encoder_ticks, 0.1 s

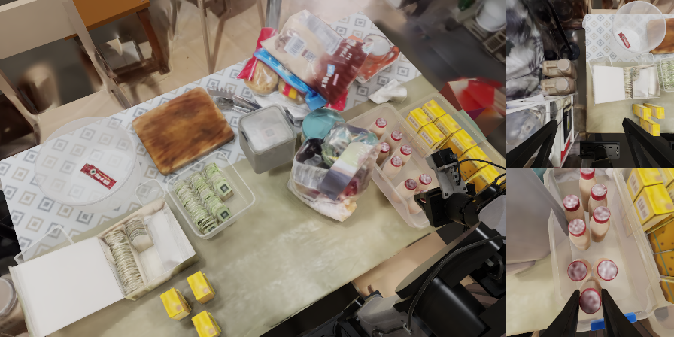R joints -80 91 57 -41 -33 -65, 151 -532 80, 58 -10 -81, -19 -98 -2, 31. L joints 13 78 100 -84 6 12, 280 291 306, 47 1 -88, 1 -100 -1, 92. Camera 76 -56 828, 38 -21 -90, -48 -88 0
1139,3087,2692,1583,1674,1310,31,2199,2931,3185,1090,2121,2180,92

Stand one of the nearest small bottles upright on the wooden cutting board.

1127,3045,2785,1445,1672,1295,24,2199,2931,3185,1090,2121,2180,92
